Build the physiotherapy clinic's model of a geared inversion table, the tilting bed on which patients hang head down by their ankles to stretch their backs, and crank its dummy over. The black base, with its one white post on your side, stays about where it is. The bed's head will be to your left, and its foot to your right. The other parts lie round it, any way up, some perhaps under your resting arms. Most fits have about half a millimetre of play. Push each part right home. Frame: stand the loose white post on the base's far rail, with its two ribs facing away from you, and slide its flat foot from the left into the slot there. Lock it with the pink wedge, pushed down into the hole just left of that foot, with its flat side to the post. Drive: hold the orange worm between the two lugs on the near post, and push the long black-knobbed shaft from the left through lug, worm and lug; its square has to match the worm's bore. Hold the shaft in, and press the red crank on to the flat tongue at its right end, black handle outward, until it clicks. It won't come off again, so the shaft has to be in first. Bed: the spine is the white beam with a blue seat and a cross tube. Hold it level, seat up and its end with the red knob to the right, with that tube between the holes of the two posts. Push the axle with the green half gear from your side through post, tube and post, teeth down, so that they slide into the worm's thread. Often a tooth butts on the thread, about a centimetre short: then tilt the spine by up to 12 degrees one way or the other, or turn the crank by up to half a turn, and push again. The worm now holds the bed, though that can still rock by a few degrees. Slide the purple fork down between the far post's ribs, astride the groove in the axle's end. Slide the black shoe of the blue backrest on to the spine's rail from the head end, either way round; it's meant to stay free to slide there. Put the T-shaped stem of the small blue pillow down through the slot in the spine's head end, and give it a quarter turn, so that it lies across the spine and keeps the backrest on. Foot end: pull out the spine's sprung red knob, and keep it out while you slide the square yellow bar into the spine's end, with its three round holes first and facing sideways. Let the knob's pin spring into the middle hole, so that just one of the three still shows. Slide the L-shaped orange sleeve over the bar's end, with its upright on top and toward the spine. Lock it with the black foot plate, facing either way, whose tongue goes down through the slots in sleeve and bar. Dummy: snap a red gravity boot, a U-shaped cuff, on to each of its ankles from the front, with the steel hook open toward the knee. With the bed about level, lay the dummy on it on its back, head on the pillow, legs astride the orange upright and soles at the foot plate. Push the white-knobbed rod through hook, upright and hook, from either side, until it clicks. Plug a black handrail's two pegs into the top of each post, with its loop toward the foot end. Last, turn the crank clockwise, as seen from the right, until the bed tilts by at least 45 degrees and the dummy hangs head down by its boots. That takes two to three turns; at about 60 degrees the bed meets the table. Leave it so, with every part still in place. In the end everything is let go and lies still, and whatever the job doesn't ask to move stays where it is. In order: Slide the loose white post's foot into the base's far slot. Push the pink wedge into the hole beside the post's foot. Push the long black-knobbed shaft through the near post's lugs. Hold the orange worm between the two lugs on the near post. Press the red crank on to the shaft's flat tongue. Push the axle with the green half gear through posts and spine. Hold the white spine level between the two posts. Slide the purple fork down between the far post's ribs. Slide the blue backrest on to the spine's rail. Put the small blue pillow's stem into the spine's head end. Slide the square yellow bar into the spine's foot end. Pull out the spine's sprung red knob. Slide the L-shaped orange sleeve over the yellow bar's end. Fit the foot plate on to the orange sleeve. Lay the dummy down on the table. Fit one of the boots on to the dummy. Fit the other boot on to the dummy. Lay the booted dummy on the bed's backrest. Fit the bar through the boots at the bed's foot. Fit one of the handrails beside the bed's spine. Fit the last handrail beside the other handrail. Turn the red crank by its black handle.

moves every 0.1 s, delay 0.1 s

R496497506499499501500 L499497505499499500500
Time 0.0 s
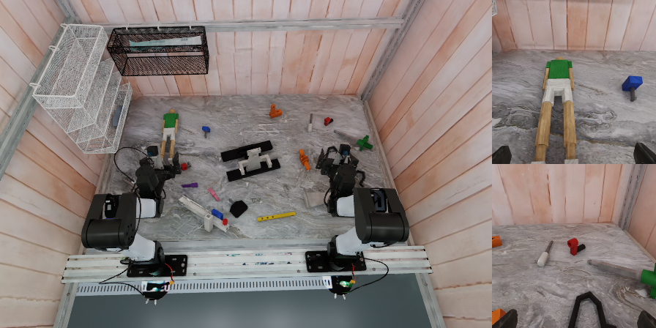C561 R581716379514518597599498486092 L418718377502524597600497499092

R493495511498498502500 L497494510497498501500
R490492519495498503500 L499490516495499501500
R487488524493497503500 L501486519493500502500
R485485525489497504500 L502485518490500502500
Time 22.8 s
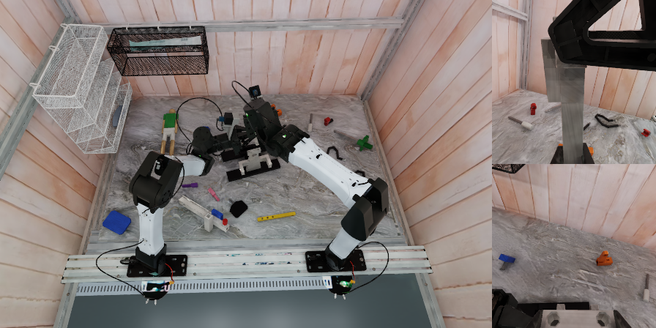C561 R506670387488549586596485522050 L507690382596486524521483404012

L499500501501500500489
L499500501501500500489
L499500501
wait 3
R500501499499500500514
R500501499499500500512
R500501499499500500511
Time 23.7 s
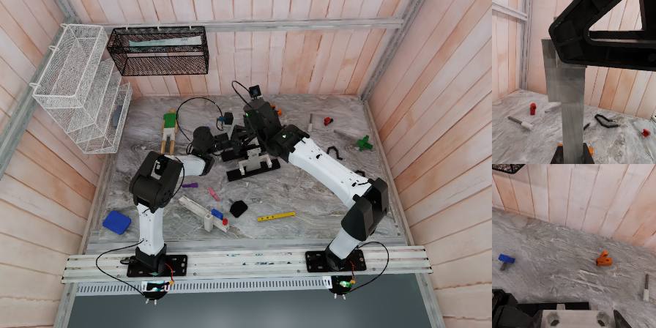C561 R506670387488548587597485522056 L507691383596487523521482404012

R500504499 L499494499
R499509500497500498500 L499487497503500498490
R499511500497500497500 L499486497504500498490
R500509494497500497500 L498486497504500498490
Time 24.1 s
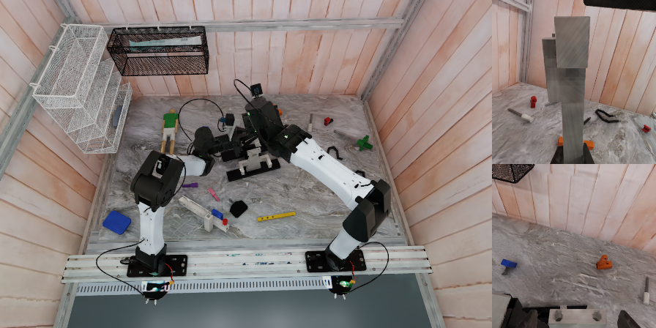C561 R506668387487546588597487521061 L507694383596489524521480404012

R502507488496500497500 L498486497504500498490
R503502480496500497500 L498486497504500497490
R505501475496500496500 L498486497504500497490
R506505475495501495500 L498486497503500497490
R506509477494501494500 L498486497503500497490
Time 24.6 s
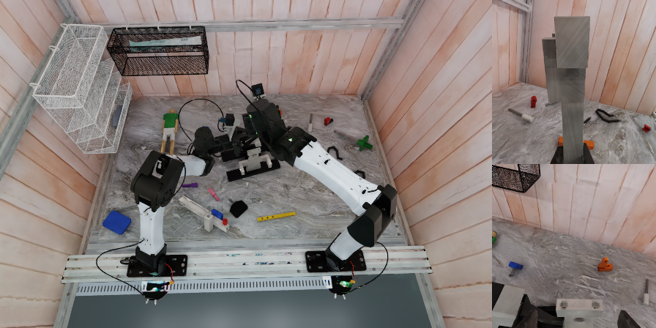C561 R506662382484544589597489522061 L507694383596489524521480404012

R505517486493502494500 L498486497503500497490
R503521492493502494500 L498486497504500497490
R503522497493502494500 L498486497504500497490
R502521497494501494500 L498486497504500498490
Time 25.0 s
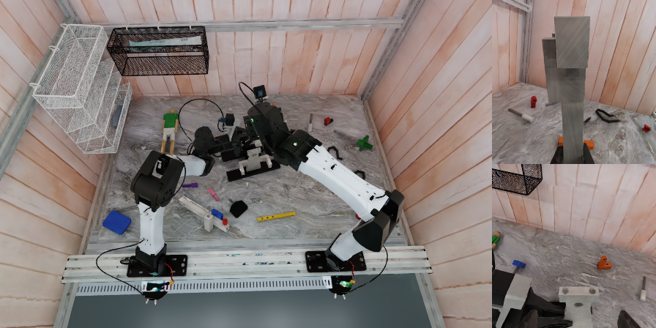C561 R507659378485543589597489522061 L507694383596489524521480404012

R501521498494501494500 L498487497503500498490
R501520498494501494500 L499487497503500498490
R501520498494501494500 L499487497503500498490
R501520498494501495500 L498487497503500498490
R501520498494501495500 L498487497503500498490
R501520498494501495500 L498487497503500498490
R501520498494501494500 L499487497503500498490
R501520498494501494500 L498487497503500498490
R500519498495500495500 L498487497503500498490
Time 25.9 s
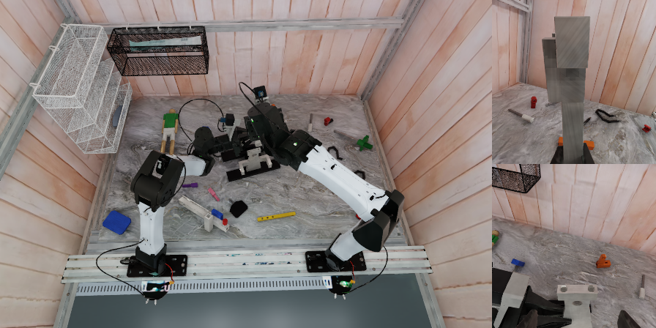C561 R508660378486544589597489521061 L507694383596489524521480404012

R499517499495500495500 L498487497503500498490
R499517499495500496500 L499487497503500498490
R499516499495500496500 L499487497503500498490
R499516499496500496500 L499487497503500498490
R499516499496500496500 L498487498503500498490
R499516499496500496500 L498487498503500498490
R499515499496500496500 L498488498503500498490
R499515499496500496500 L499488497503500498490
R499514499496500496500 L499488497503500498490
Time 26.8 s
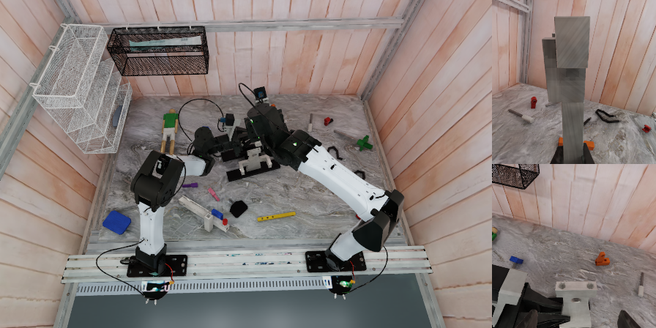C561 R508661377486545588597488521061 L507694383596489524521481404012

R498514499496500496500 L499488497503500498490
R498514499496500496500 L498489498503500498490
R498513500496500497500 L498489498502500498490
R499513500497500497500 L498489498
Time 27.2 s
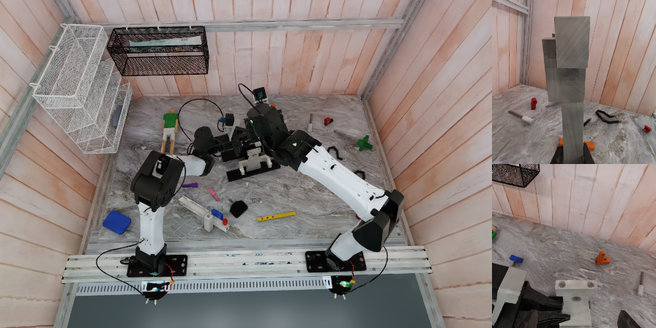C561 R508661377486546588597488522061 L507693383596488524521481404012

R499512500497500497500 L499490498
R499512500497500497500 L499490498
R499511501497500497500 L499490498
R499511501497500497500 L499490498
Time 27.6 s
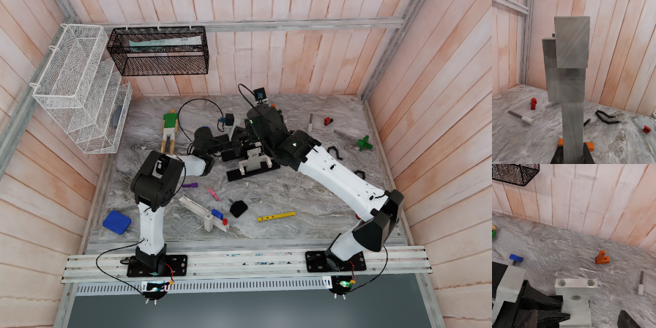C561 R508662377486546588597487522061 L507693383596488524521481404012

R498511500497500497500 L499490498
R499511500497500497500 L499490498
R499511500497500497500 L499492498
R499511501497500497500 L499496499
R499511500497500497500
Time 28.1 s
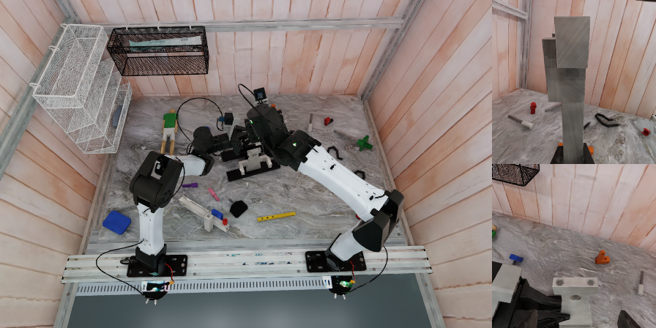C561 R508662377486546588597487522061 L507690382596486523521483404012

R499511500497500497500
R499511500497500497500
R499511501497500497500
R499511501497500497500 L489499501501500501490
R499510501497500497500 L478497503502499502490
R498521508493497496500 L469510507504499504490
R498531514488494494500 L462524514505497506490
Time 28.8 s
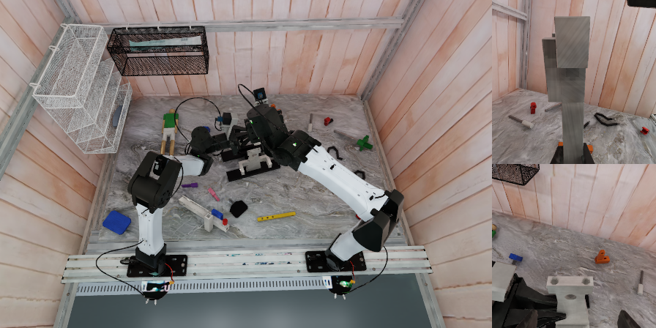C561 R508662377486546588597487522061 L504690383596486523521483404012

R497545521482488494500 L461544516505497508490
R497554526478484493500 L463562514503498510490
R499563526474479493500 L467574510502500511490
R500568524471474493500 L468580506500500511490
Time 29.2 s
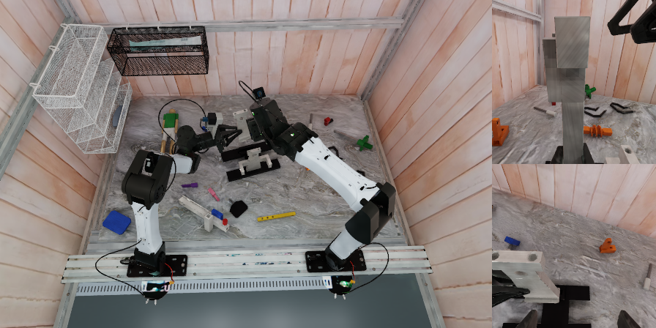C561 R509674384483560579594487530061 L490696388596490528527492404012

R503573520471471492500 L471571500501501510490
R506576516471469492500 L473560495503502508490
R507577509473468494500 L477548492504502507490
R508576506475468496500 L480541491504503506490
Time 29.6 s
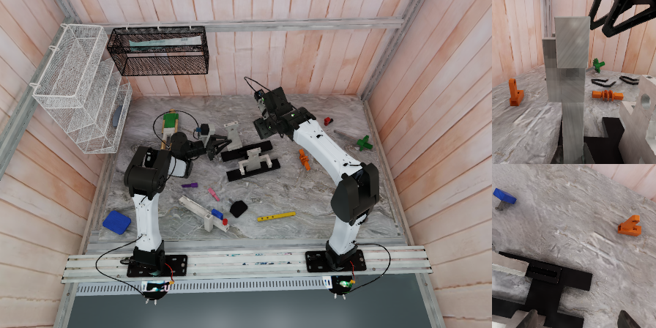C561 R514695393476579556585490551061 L480714390595497530529495405012

R509572501478470499500 L489531494502502505490
R509568500480473502500 L497523499501501504490
R506561497483476504500 L501520499498501503490
R505556497486479506500 L502520499497501502490
